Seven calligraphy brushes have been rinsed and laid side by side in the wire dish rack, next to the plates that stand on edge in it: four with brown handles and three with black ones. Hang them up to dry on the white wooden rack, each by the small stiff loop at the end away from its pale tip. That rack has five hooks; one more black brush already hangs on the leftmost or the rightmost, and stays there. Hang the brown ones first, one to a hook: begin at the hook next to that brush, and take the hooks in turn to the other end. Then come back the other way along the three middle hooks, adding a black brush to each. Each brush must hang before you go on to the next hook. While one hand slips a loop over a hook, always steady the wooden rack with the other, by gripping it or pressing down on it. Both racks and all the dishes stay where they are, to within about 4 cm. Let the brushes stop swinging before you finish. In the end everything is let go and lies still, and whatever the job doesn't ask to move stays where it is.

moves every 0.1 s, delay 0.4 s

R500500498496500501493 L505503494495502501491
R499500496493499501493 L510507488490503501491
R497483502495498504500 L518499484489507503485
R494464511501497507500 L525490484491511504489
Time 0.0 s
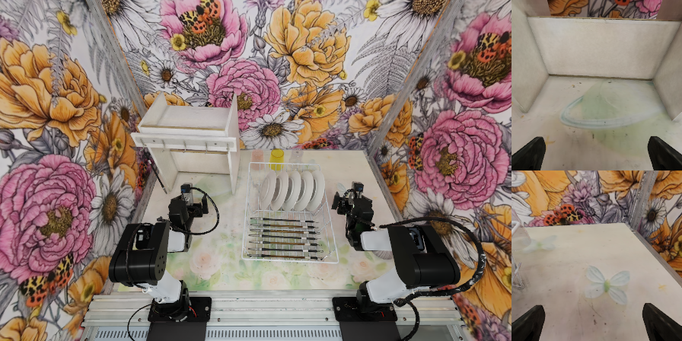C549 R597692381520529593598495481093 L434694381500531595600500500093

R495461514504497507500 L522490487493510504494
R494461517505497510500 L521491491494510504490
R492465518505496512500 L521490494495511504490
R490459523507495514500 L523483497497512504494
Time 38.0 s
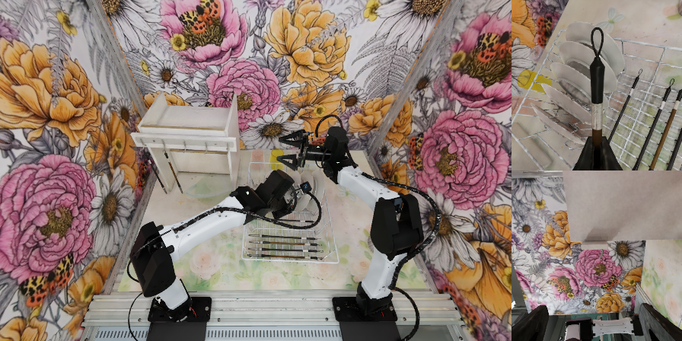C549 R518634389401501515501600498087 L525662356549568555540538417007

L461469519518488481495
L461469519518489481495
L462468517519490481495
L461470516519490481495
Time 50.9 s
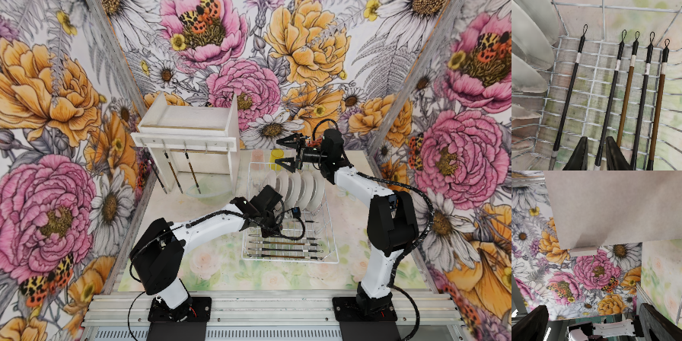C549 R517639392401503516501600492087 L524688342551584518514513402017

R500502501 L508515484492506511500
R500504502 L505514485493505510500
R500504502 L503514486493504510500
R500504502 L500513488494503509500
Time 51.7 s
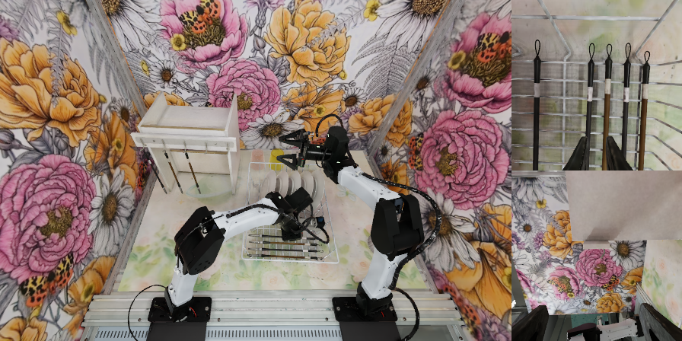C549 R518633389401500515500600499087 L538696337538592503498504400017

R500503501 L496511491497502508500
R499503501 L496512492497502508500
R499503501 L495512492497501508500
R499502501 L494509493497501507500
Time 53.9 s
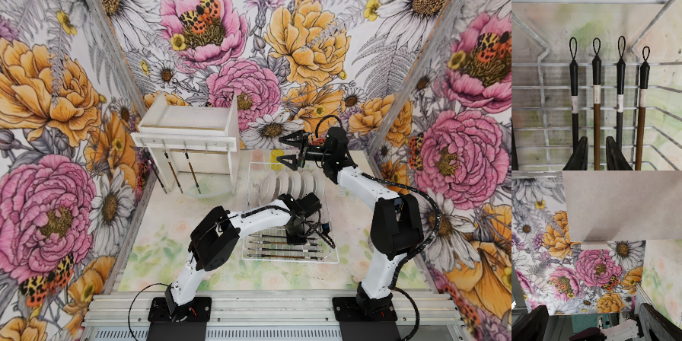C549 R518634389401501515500600498087 L540702334527596498495499400017

L501506501
L501506501
L500507501500499502500
L501507501500499502500
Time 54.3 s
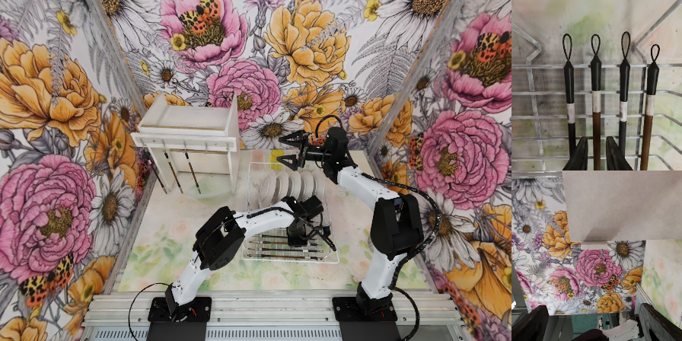C549 R518634389401501515500600498087 L541706334524597498494499400017

L501507501
L501507500500499502500
L500504500
L500502501
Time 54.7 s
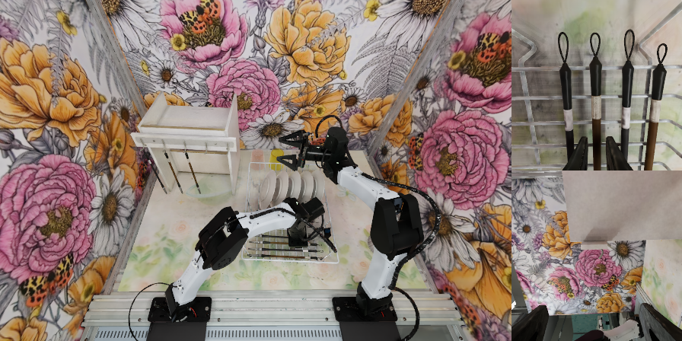C549 R518634389401501515500600498087 L541708334522598498494499400017

hold
hold
hold
L499500501500498501483
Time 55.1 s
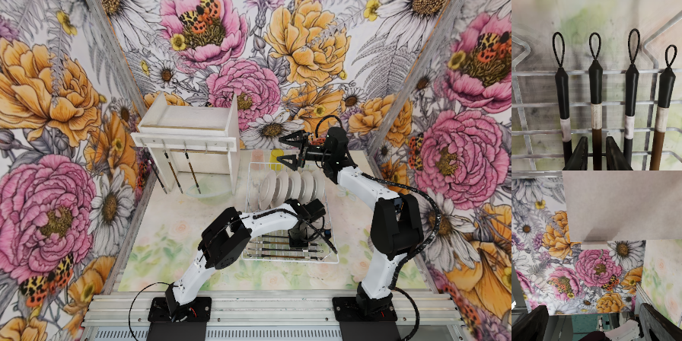C549 R518634389401501515500600498087 L541710334520598498493499400017

L499500500500499501483
L500500500500499500494
L500501500500500500495
L500501500500500500495
L502492500501500498495
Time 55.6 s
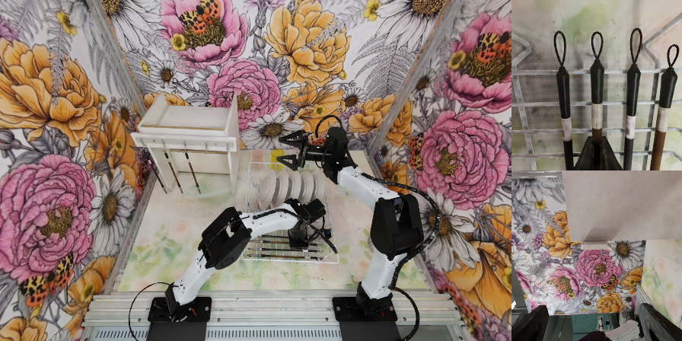C549 R518634389401501515500600498087 L541710334520598498494499400007

L503484501502500496495
L504469501504500493495
L505455502506500490495
L506449502507500489495
L503441502509498487495
L499441502509497487495
L495441502510496487495
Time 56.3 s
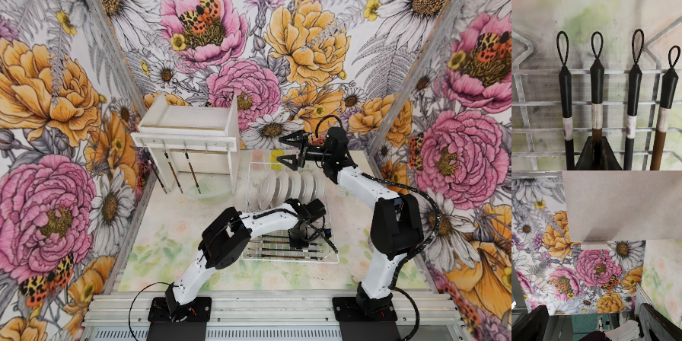C549 R518634389401501515500600498087 L542709334520598499495500400006

L496455502508497490495
L496457505509494490495
L496456509511491489495
L494454511512490488495
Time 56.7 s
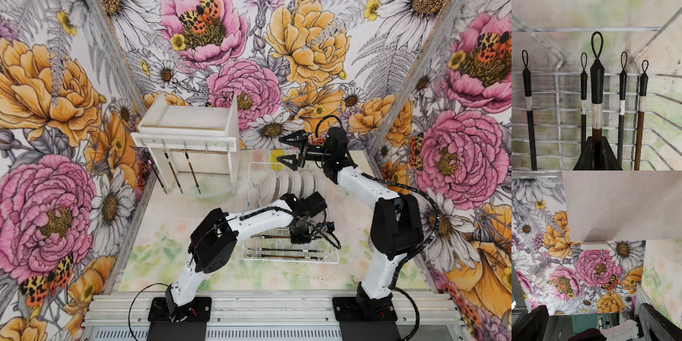C549 R518634389401501515500600498087 L542695335530595506497507400006

L494446515515487486495
L495443520517485484495
L497455517514487487495
L494458520515486486495
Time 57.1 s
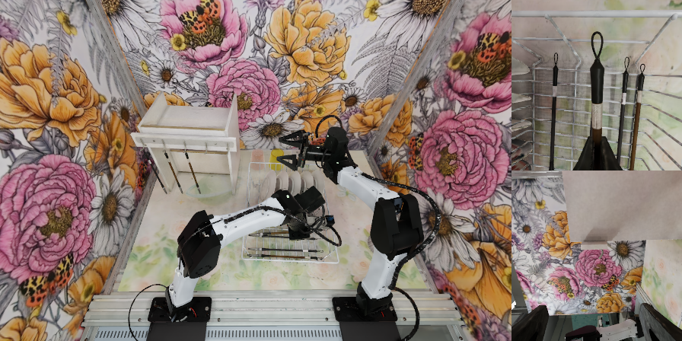C549 R518634389401501515500600498087 L541684336535592515503514401006

L492458522516485485495
L485456525518483483495
L482451527520482480495
L477452528520483478495
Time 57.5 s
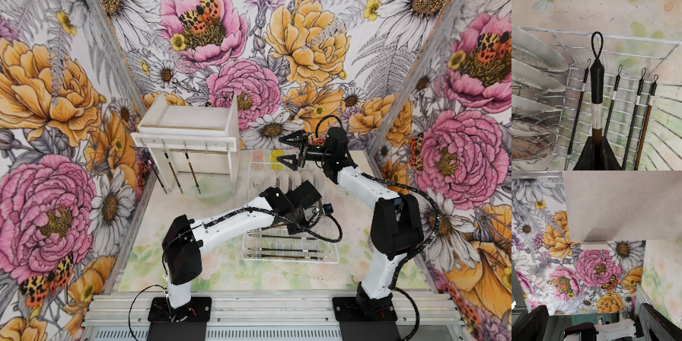C549 R518634389401501515500600498087 L539672340541586530517525405006

L474455529520483478495
L469459531520483478495
L467461531520483477495
L465463529520485477495
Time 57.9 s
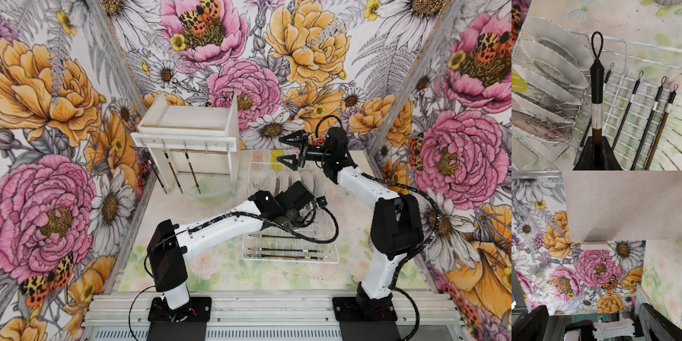C549 R518634389401501515500600498087 L534665344544577546532535412006

L464463527520485477495
L463463526520486477495
L463464525520487477495
L462465524520488476495
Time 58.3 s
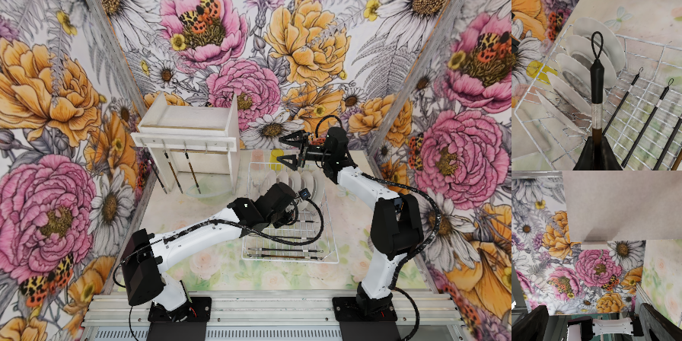C549 R518634389401501515500600498087 L523661350545564562549540423006

L461465523520488476495
L461465521521489476495
L462464519521490476495
L462465517522490477495
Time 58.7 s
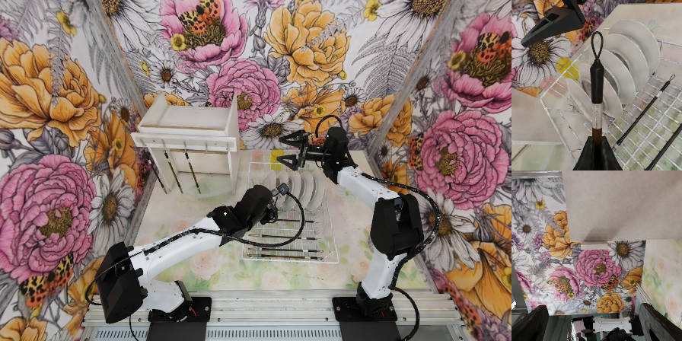C549 R518634389401501515500600498087 L511659357543550575564541435006

L462465516522491477495
R489500502 L461465515523492476495
R478501504499501499500 L460464514523493476495
R465502506 L460463512524493476495
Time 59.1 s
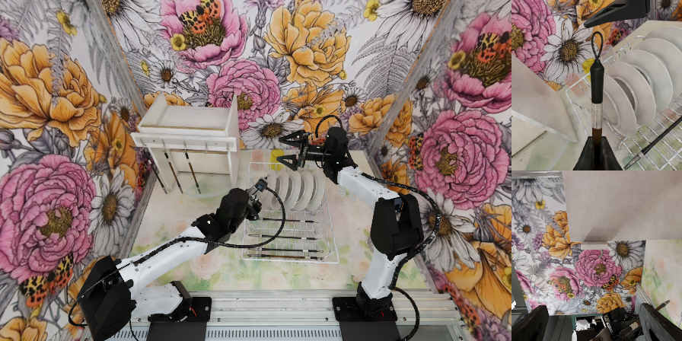C549 R518634389401501515500600498087 L497658363538535586578538450006

R455504507 L461461510525494477495
R452507507498502499500 L461462508526494477495
R454508509497503499500 L461464507526494478495
R458507510498503499500 L464471507524494481495
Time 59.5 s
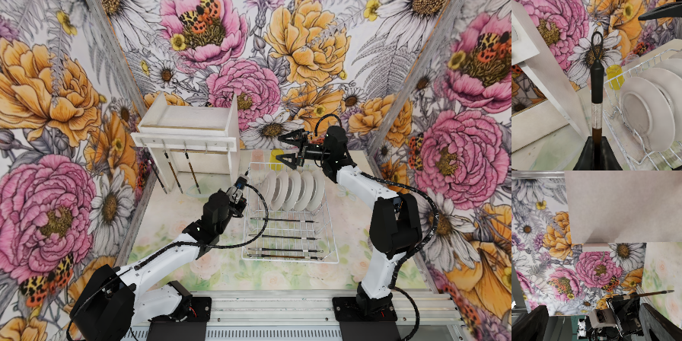C549 R516633390401500515500600499087 L483659369531519593588531464006

R461505510498503499500 L467475506522495483495
R465504508498503499500 L471476504521496485495
R469504506498502498500 L474476503520496487495
R473505506498502498500 L479477501518497489495
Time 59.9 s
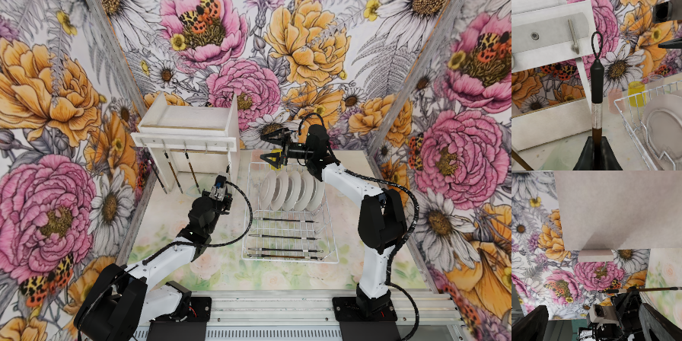C549 R502634392401500513500600499087 L470657374522502597596519478006

R476505505 L482478501517497490495
R479506504 L485479500515497491495
R481506503 L486482500513497493495
R483506503 L488481500512498494495
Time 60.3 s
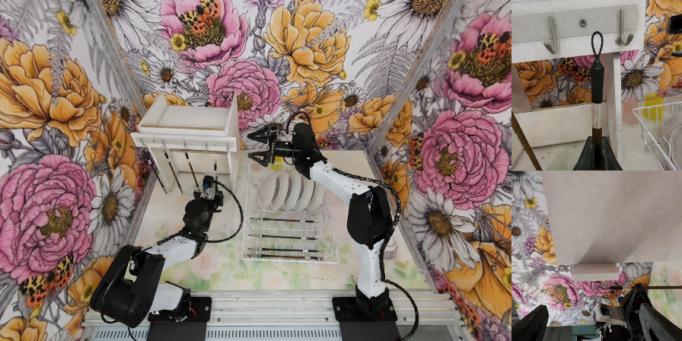C549 R491633394401500514500600499087 L461659379514492599599510487006

R485505502500501499500 L488481501512497495495
R486505502 L490480501511498496495
R486505502 L492479502511498496495
R486505501 L492475503512498496495
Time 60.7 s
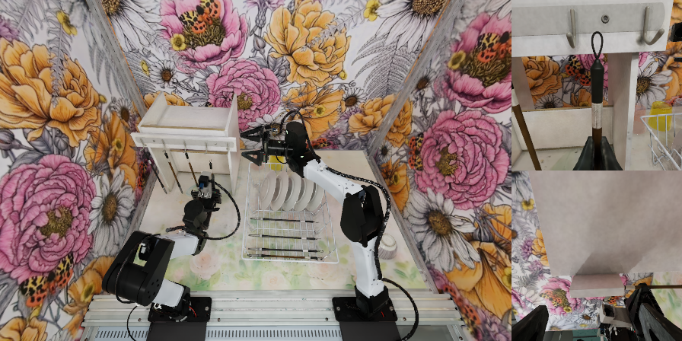C549 R486634395401501514501600498087 L458661382510488599599505491006

R486505500 L494474504512498497495
R487504500 L494473505512499497495
R486503500 L493473504511499498495
R489503501 L494474502511499498495
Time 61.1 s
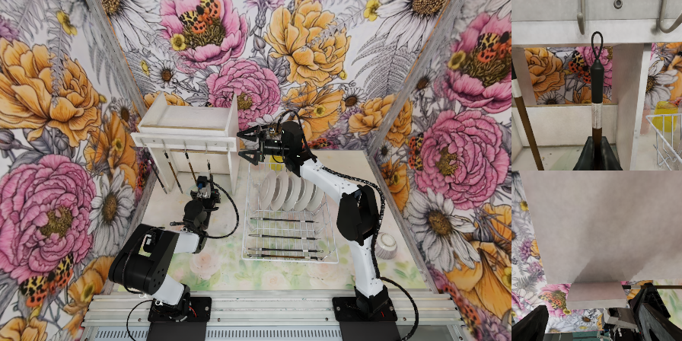C549 R483634396401501514501600498087 L456663384508488599600503492006

R492504500 L496475499511499498495
R494506500 L497476497510500498495
R495506500 L497475497510500498495
R495505499 L497474496510500498495
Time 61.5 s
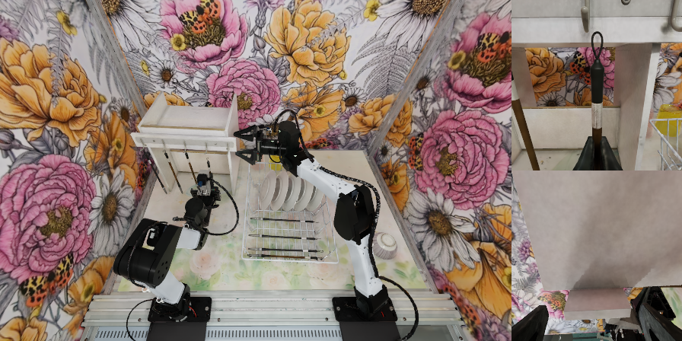C549 R480633396401501514501600498087 L455663387506487599600502494006

R495505499 L497474496510500498495
R495505499 L497476496510500499495
R496504499 L497478496509500499495
R498503500 L499483497507500499495
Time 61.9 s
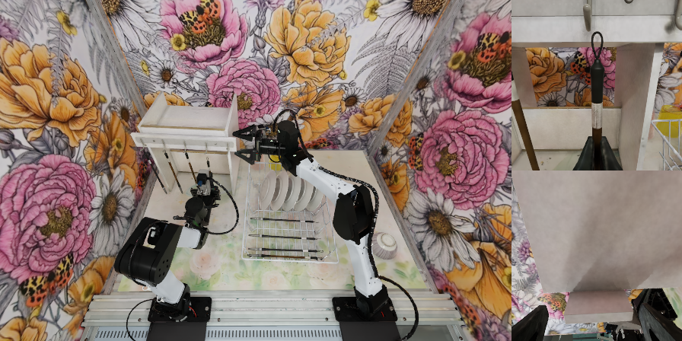C549 R479633396401501515501600498087 L455663387506486599600502494006

L500489498504501500495
L501494498
L501498499
hold
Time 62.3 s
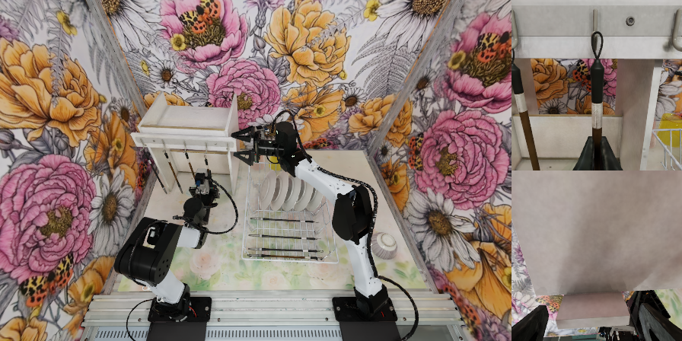C549 R478635396401502515502600497087 L454659387505480598600501495006

L500504501
L500504501
L500504501
L500504501
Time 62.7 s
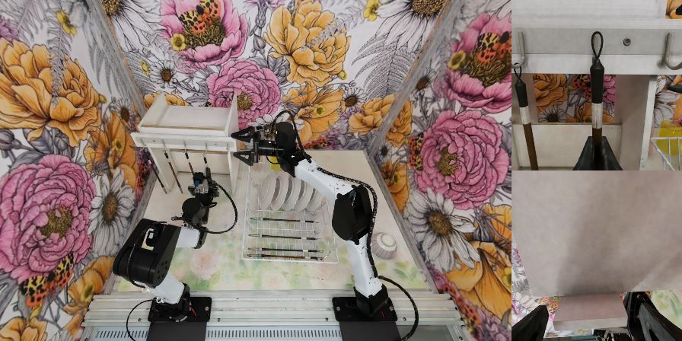C549 R478635396401502515502600497087 L454656386506477597600500494006

L500504501
L500504501
L500504501
L500504501
L500503501
L500503500
L500502500
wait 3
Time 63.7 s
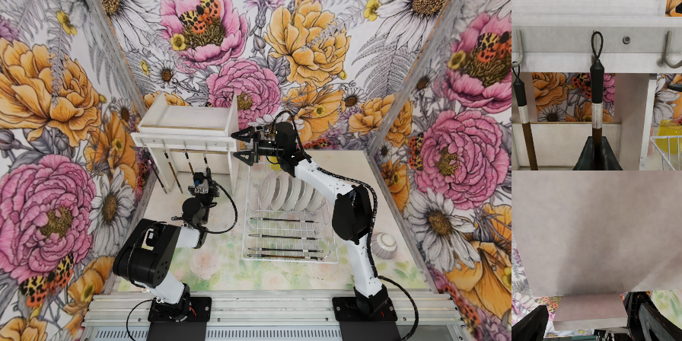C549 R478635396401502515502600497087 L454656386506477597600500494006

hold
R500499500501500501465 L499502502
R500499500501500501465 L498502504500499500495
R500499500501500501481 L498503507
R500502500500500500493 L498504509499499500495
R500501499500499500493 L498503507
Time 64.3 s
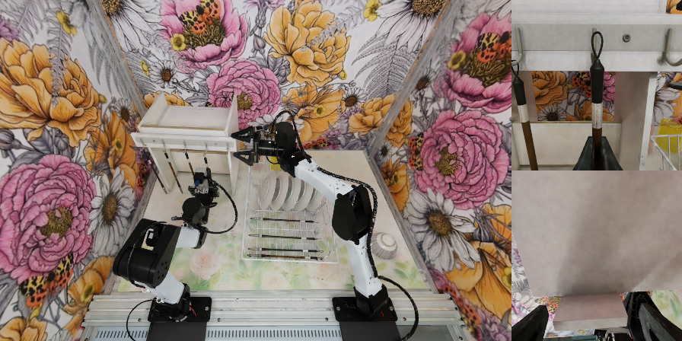C549 R478635396401502515502600497079 L454657386506478597600501494006

R500501499500499500492 L499502504
L499503503
L500503503
L500503503
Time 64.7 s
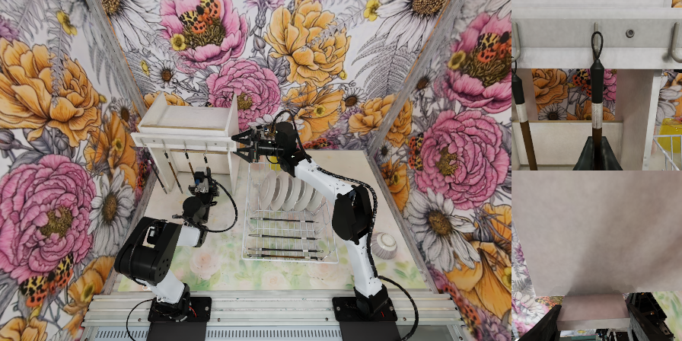C549 R478634396401501515501600498060 L454657388506478597600501494006

L500503503
L500502502
hold
hold
hold
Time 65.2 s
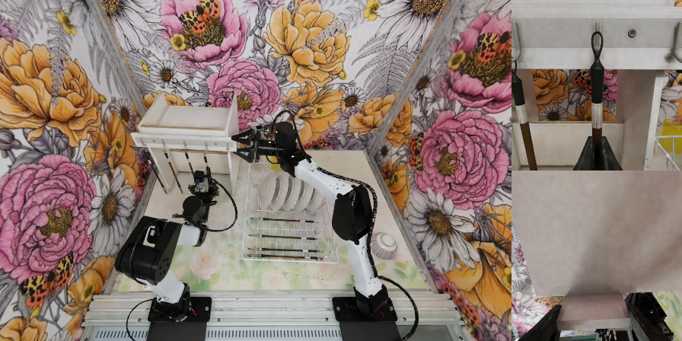C549 R478634396401501515501600498060 L454658388505479598600501495006

L499499502
L500500505
L500502506
L501505505499499500495
L500505504
L500503504
